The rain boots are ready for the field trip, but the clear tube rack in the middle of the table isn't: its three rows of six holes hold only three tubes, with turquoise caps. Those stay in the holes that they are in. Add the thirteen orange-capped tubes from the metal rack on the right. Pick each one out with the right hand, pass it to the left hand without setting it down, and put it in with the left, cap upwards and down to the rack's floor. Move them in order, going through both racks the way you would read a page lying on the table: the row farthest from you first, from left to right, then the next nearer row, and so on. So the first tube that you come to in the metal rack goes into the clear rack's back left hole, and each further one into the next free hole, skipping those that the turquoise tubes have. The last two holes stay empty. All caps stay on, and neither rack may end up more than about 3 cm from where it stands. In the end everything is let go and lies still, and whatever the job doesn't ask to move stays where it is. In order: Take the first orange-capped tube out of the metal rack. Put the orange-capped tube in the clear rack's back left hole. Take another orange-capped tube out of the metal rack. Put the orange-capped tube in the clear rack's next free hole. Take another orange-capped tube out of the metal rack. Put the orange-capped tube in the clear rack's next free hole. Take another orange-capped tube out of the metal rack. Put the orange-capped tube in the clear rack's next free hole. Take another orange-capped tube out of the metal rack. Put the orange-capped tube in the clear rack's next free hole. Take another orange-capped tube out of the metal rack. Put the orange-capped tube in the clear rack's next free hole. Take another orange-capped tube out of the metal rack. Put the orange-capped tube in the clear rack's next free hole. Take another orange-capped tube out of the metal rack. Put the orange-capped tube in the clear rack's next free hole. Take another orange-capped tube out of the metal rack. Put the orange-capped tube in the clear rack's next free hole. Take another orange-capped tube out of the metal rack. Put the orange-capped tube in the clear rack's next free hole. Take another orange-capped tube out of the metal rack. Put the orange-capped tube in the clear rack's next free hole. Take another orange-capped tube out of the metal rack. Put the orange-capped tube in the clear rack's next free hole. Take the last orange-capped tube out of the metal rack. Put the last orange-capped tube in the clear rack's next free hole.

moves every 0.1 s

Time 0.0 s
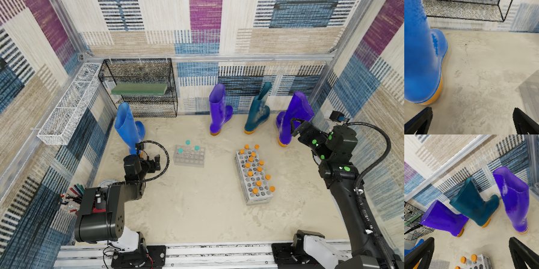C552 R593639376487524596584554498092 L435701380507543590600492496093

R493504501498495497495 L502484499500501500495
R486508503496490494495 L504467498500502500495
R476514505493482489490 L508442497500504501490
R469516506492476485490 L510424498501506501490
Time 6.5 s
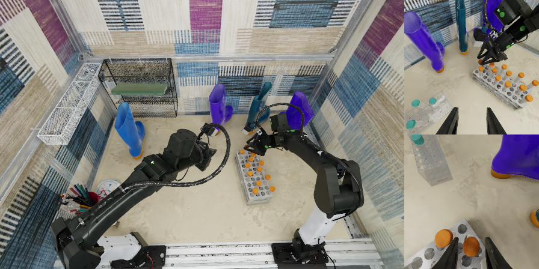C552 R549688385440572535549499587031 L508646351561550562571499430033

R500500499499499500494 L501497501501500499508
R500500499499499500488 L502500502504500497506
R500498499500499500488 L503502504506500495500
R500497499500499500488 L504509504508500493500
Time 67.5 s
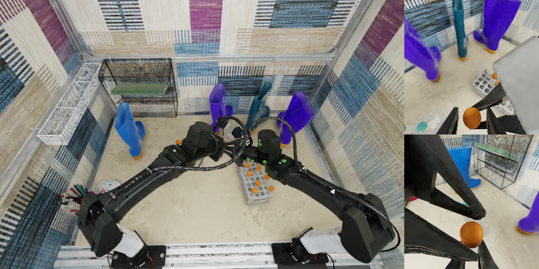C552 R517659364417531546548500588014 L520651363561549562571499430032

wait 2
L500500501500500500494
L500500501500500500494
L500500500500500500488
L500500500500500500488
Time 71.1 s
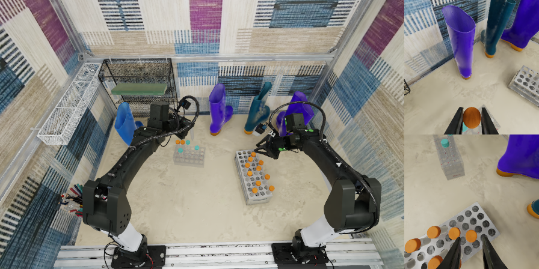C552 R556677373438572531544500590026 L488656391561549562572498430020

R499501498
hold
hold
hold
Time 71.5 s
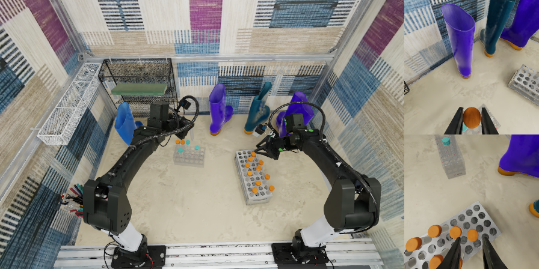C552 R556678373438572530544500590026 L488656391561550561571498430020

hold
hold
hold
hold
hold
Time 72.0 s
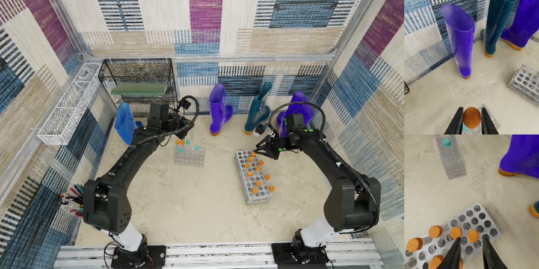C552 R556678373437572530543500590026 L488656391562550561571498430020

hold
L500510502502500499509
R500499502 L500521504503500499500
R498504504501501500500 L500534504
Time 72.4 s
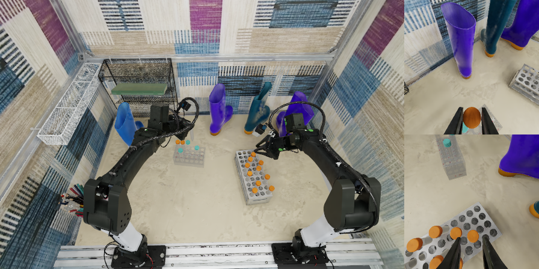C552 R556677373437572530543500590026 L488659391562549562571498430020

R496508505 L500540502
R495513504 L501533502
R496518502 L501526503502500499500
R496522499 L502519503503500499500
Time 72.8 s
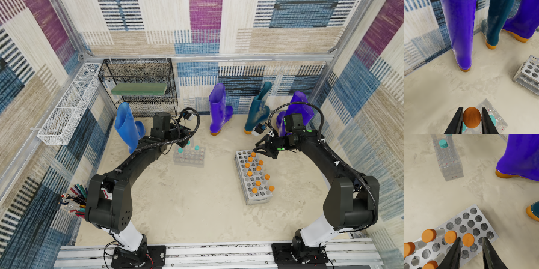C552 R556679375437571532544499590026 L488671391561550561571498430020

R496521498 L502518503503500499500
R497519498 L501523501
R498517498 L501526501
R498516498 L501525500
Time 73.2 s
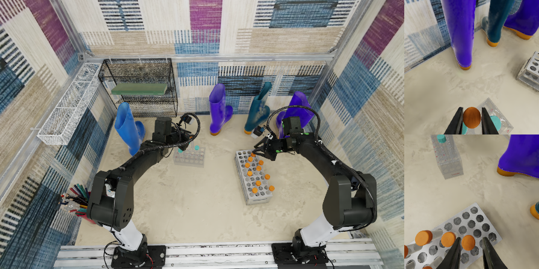C552 R555683375437570532544499590026 L488677392561550561571498430020

R498516497 L501521501
R498515497 L501516501
R498513496 L501513500
R498512496 L500513499
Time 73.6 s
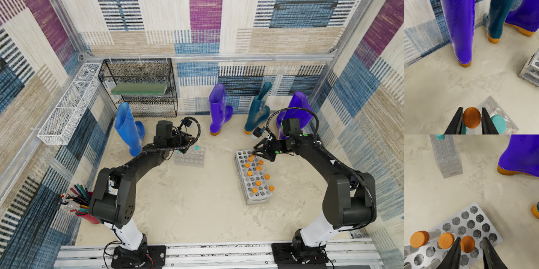C552 R555684375437570532544498590026 L488682392561550561571498430020

R498512496 L500513498
R498512495497500499500 L500513498500500500500
R498512495497500499500 L500513498
R498512495497500499500 L500512498
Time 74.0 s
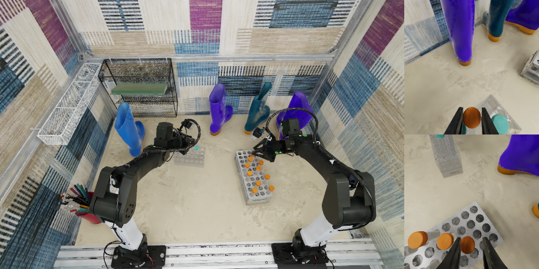C552 R555685375437570532544499590026 L488685392561550561571498430020

R498510495 L500510498
R498510495 L500508498
R498509494 L500506498
R498509495 L500506497
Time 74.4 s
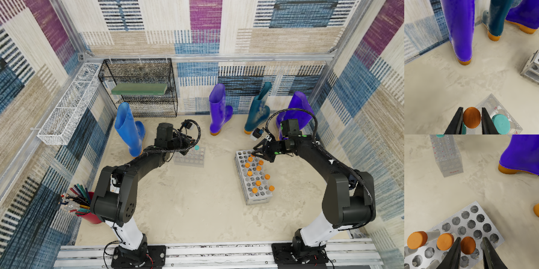C552 R555686375437571531544499590026 L488686392561550561571498430020

R499508495 L500506498
R500504498 L500505498
R501502500 L500502499
hold
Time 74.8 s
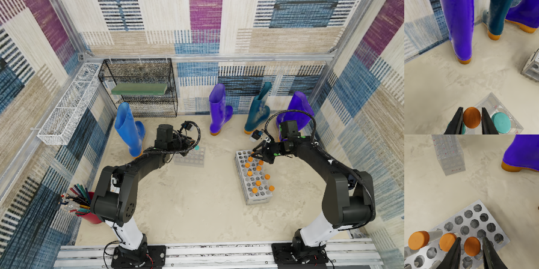C552 R554688374437571530544501590026 L488687391561549561571498430020

hold
hold
R501500500500500499494 L500501499499500500520
R500500500500500499494 L500501499499500500520
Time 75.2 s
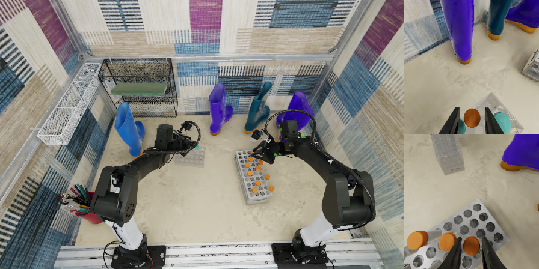C552 R555688374437572530544500590023 L488687391562549562571498430033

R500500499500500499488 L500500498498500500512
R500501498499500500488 L500500497
R501493496498500500489 L499486497
R500485495497500500494 L498473496499499500500
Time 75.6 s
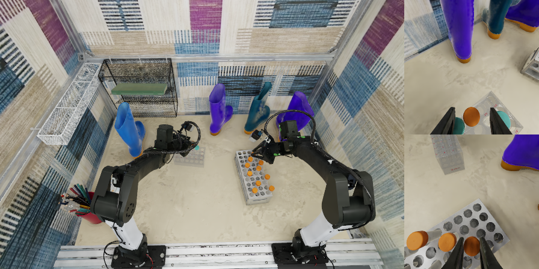C552 R555688374438572530544501590019 L488687391561551560571497430039

R500466494496500500494 L504456487505499496500
R500449495497500500494 L511439480512498491500
R500433493497501500504 L520445466517498487500
R500427490496502500500 L528459458518498485500
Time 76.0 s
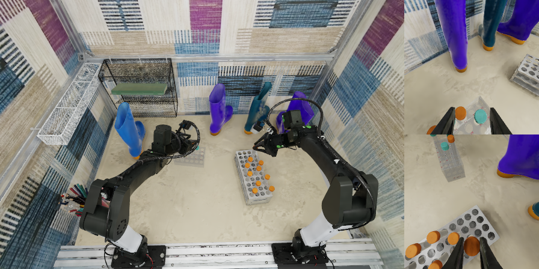C552 R554673375438572530544501590019 L491675383564541565571499430039

R498420491497504500500 L531474455518497484500
R496417492498505500500 L529474458519495483500
R472443488498506500500 L527468460521494482500
R450472484496507501500 L525462461522494481500
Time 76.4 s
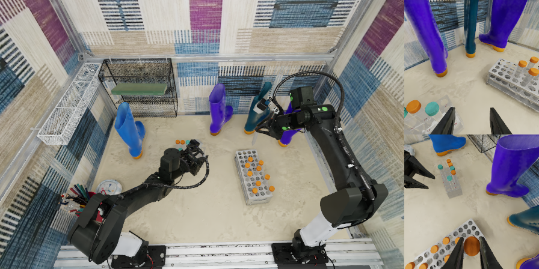C552 R549647375438570536547496588019 L503677365570526566569499428039

R432501475494506500500 L524463467520494481500
R429504477497506501500 L522468473518494483500
R443498483501507502500 L517473487513494486500
R454492489504507503500 L514480499509495490500
